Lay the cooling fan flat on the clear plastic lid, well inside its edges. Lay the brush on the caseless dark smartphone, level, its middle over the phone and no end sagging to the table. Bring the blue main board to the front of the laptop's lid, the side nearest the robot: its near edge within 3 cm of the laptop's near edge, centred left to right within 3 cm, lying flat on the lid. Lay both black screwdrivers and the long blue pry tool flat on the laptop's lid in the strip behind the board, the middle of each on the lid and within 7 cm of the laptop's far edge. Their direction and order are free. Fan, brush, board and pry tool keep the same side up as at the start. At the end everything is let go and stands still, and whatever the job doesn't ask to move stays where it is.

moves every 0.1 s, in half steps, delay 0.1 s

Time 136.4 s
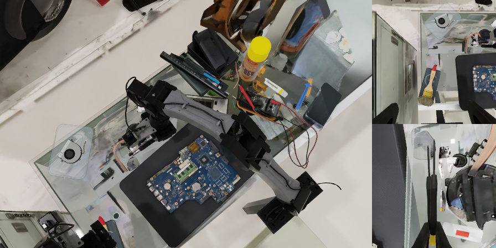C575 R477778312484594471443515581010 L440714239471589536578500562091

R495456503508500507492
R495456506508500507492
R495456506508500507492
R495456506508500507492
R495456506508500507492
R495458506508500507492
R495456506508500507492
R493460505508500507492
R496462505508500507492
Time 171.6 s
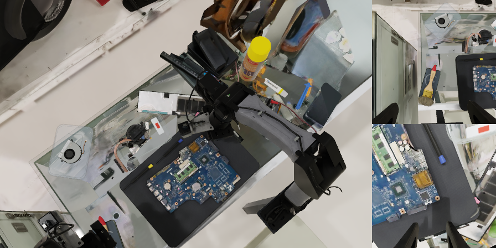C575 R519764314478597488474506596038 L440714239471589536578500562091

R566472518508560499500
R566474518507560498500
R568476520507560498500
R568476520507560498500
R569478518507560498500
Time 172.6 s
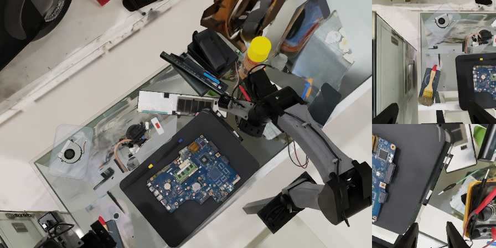C575 R548761320480598506547504588038 L440714239471589536578500562091

R568486523504560495500
R568488525504558495500
R568490525504558495500
R568490525504558495500
R566490528504558495500
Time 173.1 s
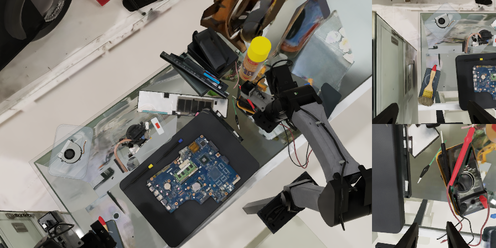C575 R559761324485598509572505569038 L440714239471589536578500562091

R566492531504558495500
R564496533504560495500
R565500538504560495500
R562502544502560494500
R563502550502560494500
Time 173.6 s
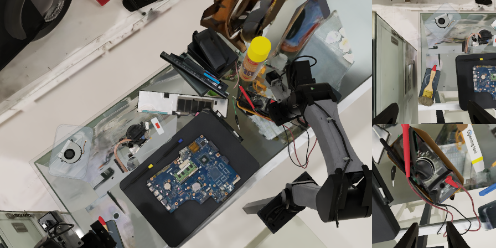C575 R571763328490599512592505539038 L440714239471589536578500562091

R563498555505560494500
R562492563508560494500
R562488565509560492500
R564490567508560494500
R565490565508560494500
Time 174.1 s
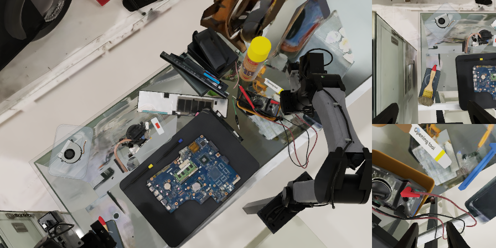C575 R582767335496599510600504506038 L440714239471589536578500562091

R566492564507560492500
R566494561507560492500
R568496559507562492500
R559506551507554492500
R550512544507544492500
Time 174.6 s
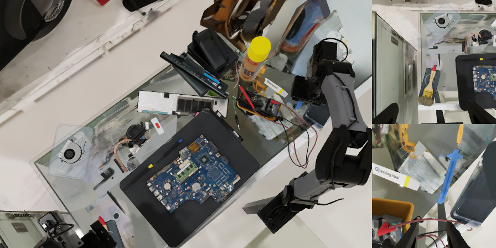C575 R593770344500600508596503472038 L440714239471589536578500562091

R539514537508534491500
R533508535508528491500
R527506529508520491500
R523504525508514491500
R520504520507512492500
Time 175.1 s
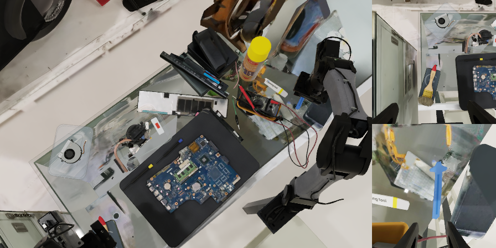C575 R596776347502600508590502457038 L440714239471589536578500562091

R518508516507510492500
R518512510504508493500
R516516506501508493500
R514514505501508493500
R514508505501508493500
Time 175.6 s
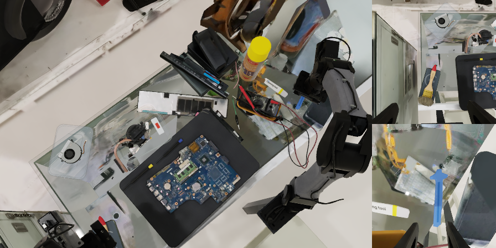C575 R597778349503599510590502456038 L440714239471589536578500562091

R514502505502508494500
R514498505502508494500
R514500502501506493500
R513500501501506493500
R513498501500506494500
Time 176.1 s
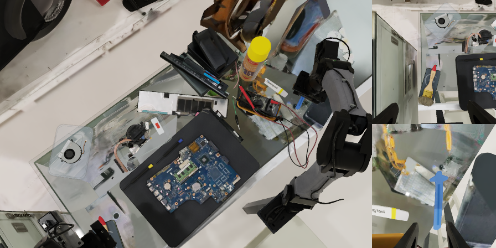C575 R597779349503599510590502456038 L440714239471589536578500562091

R513498501500506494500
R514496502501506493500
R514498502501506493500
R514498502501506493500
R514496502501506493500
R514498502500506494500
R514498502500506494500
R513498501500506494500
R513496501500506494500
R513496501501506493500
R513496503501506493500
R511496502501506493500
R511496502500506494500
R511496502500506494500
R511496502501506493500
R513496503501506493500
R513496503501506493500
R511496502500506494500
R511496502500506494500
R517498505501508493500
R522498511502510491500
R525498511502512491500
R528500514501512490500
R528500517502512489500
R527498518505512488500
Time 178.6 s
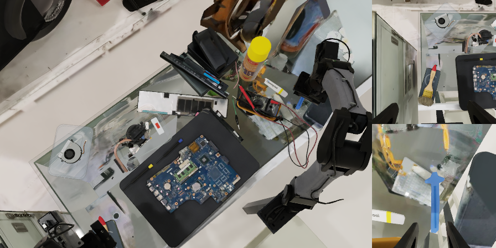C575 R598780349504600508589500454038 L440714239471589536578500562091

R524498521506510490500
R523500520506510490500
R521502516505508491500
R518506513504508493500
R518508510504508493500
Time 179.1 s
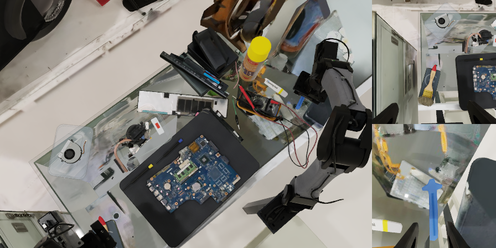C575 R600782350506599509588499452038 L440714239471589536578500562091

R517510507501508493500
R516514503501508493500
R516516503501508493500
R514514502501508493500
R516514503501508493500
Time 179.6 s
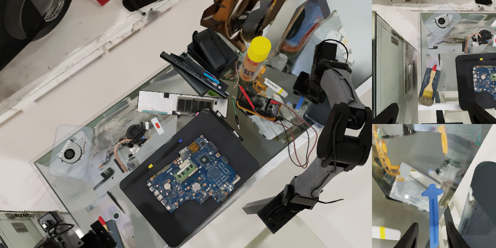C575 R600785351506599510588500452038 L440714239471589536578500562091

R516516503501506493500
R516514503501506493500
R500500500500500500500
hold
R500498500
R501496498
R501494498
R501492498
R500490500
R502490501
R502492501
R502494501
R502494501501500498495
R502494501501500498495
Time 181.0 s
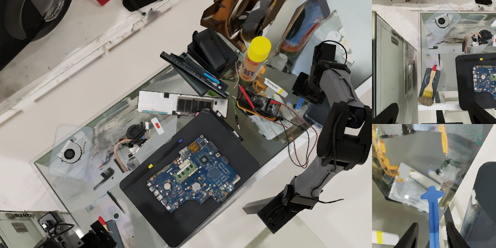C575 R600786351506599510588500452037 L440714239471589536578500562091

R502494501501500498495
R502494501501500498495
R502494501501500498495
R502494501501500498495
R502494501501500498495
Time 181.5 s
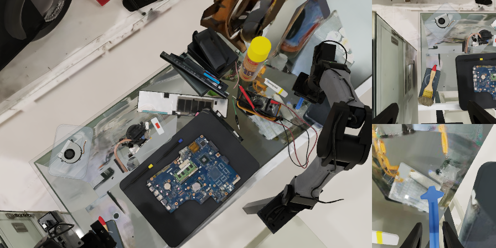C575 R600786351506599510588500452027 L440714239471589536578500562091

R500494503501500498495
R500494503501500498495
R502494501501502498495
R502494501501502498495
R502494501501502498495
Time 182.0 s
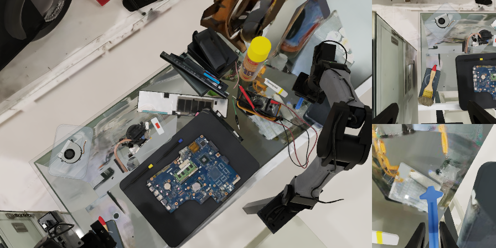C575 R600786351506599510588500452020 L440714239471589536578500562091

R502494501501502498495
R502494501501502498509
R503494503
R503494503
R502496501
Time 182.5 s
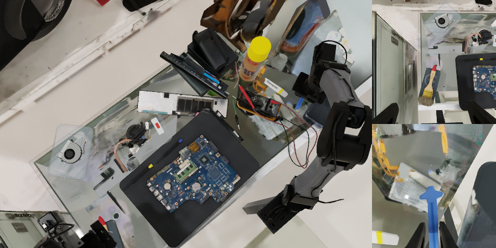C575 R600786351506599510588500452020 L440714239471589536578500562091

R503496500
R504494501
R503496500
R502496501
R502496501
R502496501
R503496500
R502496501
R503496500
R502496501
R503496500
R503496500
R502496501
R502494501
R502496501
R504496501
R504496501
R502494501
R502496501
R502494501
R503496500
R503496503
R503470503
R502446501
R491414495
R480386490504504498500
R456392477504508498500
R438416461501510498500
R432440451497512500500
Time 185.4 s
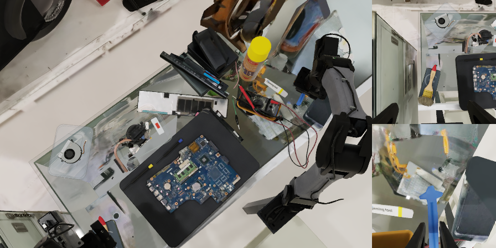C575 R595773350506599512588501452020 L440714239471589536578500562091

R434454445496516499500
R437462439494518498500
R435466435493520496500
R434468439495520496500
R434472442495520496500
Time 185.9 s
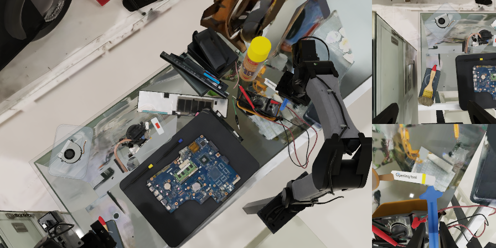C575 R579765343505599512586502449020 L440714239471589536578500562091

R434474445495522496500
R433478449497522495500
R433482452497524495500
R433482458498524493500
R434484463500524494500
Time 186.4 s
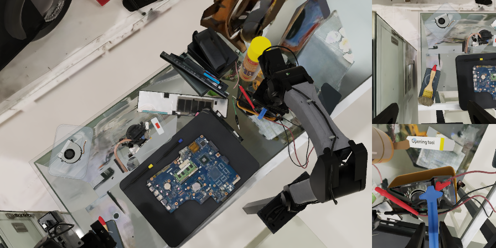C575 R560762333505599510583501444020 L440714239471589536578500562091

R432484472501524493500
R429484480502524494500
R427490486502524494500
R427500486500524494500
R427504486498524493500
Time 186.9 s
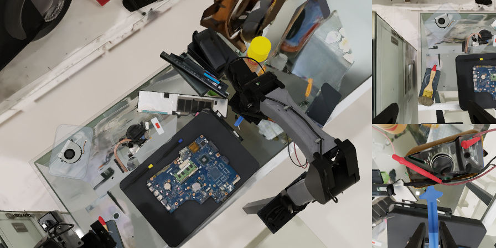C575 R544761328505599510579502439020 L440714239471589536578500562091

R427504489499522492500
R426504491499522492500
R427506489499522492500
R428508488499522492500
R428508488501520490500
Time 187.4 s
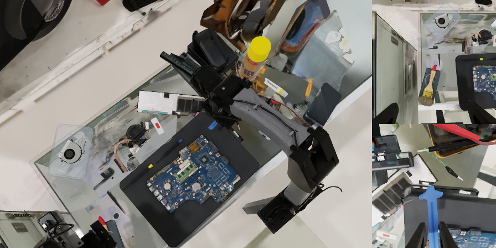C575 R524763325506599509574502432020 L440714239471589536578500562091

R428508488501520490500
R440522490501518490500
R458532490501516490500
R474538493501514490500
R482526500502512491500
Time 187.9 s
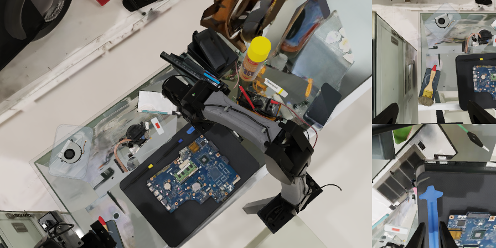C575 R511768323508599507569500428020 L440714239471589536578500562091

R488524508504508495500
R491522511505506497500
R496526510505504497500
R502530507504504495500
R506532502502504491500
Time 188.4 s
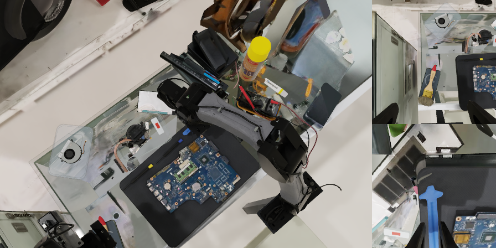C575 R509771323507599508567501426020 L440714239471589536578500562091

R506532502502504491500
R505532504502502491500
R509534502502502491500
R509532502502502491500
R509526502502502491500
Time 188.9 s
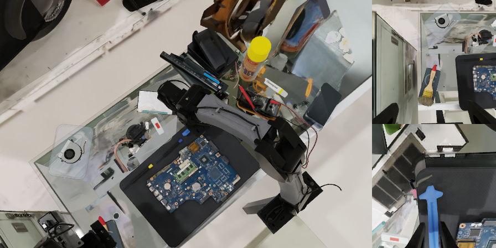C575 R508774323507599508567501426020 L440714239471589536578500562091

R506520502502502491500
R509518502502502491500
R510518501501502490500
R510518501501502490500
R510518501501502490500
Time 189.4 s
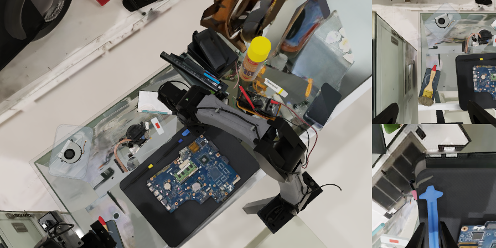C575 R508775323507599508567502426020 L440714239471589536578500562091

R510516501501502490500
R510516501501502490500
R510516501501502490500
R510516501501502490500
R510516501501502490500
R508512499501502493500
R506504500
R504500498
R503500497
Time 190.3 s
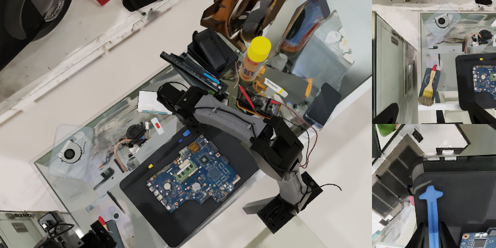C575 R509777323510599508566500425020 L440714239471589536578500562091

R503500497
R503500497
R503500497
R503500497
R503500497
R503500497
R504500498
R504500498
R504500498
R504500498
R503504497498500499490
R503508497
R501506498498500499512
R500504500500500500512
R499504502500500500509
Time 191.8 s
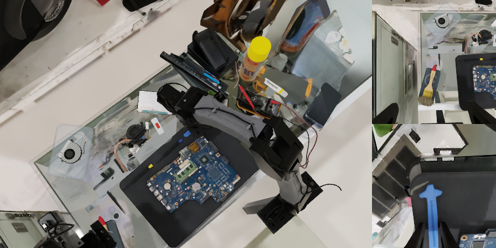C575 R509778323511599508566499425026 L440714239471589536578500562091

hold
hold
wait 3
R499476502
R499450502
R507416501503490500540
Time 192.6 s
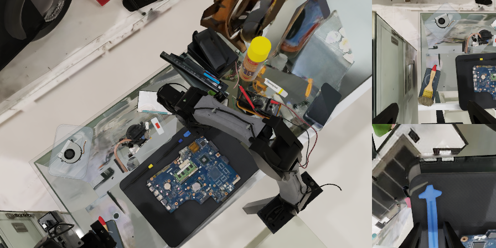C575 R510778323511599508566498425030 L440714239471589536578500562091

R516388503507480501540
R531384501510466501540
R543380500513454501523
R548386503516448503512
R553398504516444500500
